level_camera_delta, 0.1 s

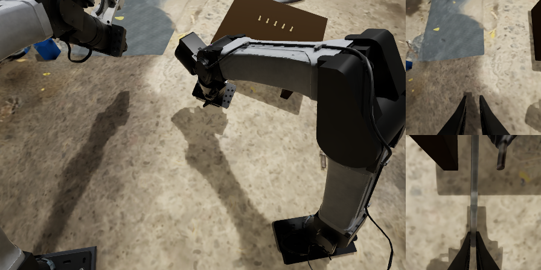R 78 526 348, 17 93 31, 92 -4 -40, 11. L -190 427 437, 16 82 55, 96 0 -28, 23. Camera 745, 7 92 40, 100 -7 0

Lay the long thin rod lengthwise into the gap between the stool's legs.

R492508505501498504521 L500500500500500500501
